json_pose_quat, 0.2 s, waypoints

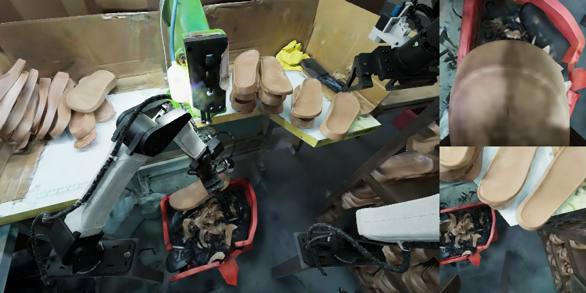R 273 -351 229, 42 0 -91, 2 -100 0, 94. L 290 12 -258, -1 -22 -98, -90 -42 11, 83. Camera -87 3 483, 62 -3 -79, -4 -100 1
{"right": {"position": [0.273, -0.351, 0.229], "rotation": [0.000, -0.976, -0.010, -0.218], "gripper": 0.094}, "left": {"position": [0.290, 0.012, -0.258], "rotation": [0.098, 0.841, -0.530, 0.054], "gripper": 0.083}}

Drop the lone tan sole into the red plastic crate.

{"left": {"position": [0.305, -0.007, -0.299], "rotation": [0.080, 0.810, -0.569, 0.114], "gripper": 0.055}}
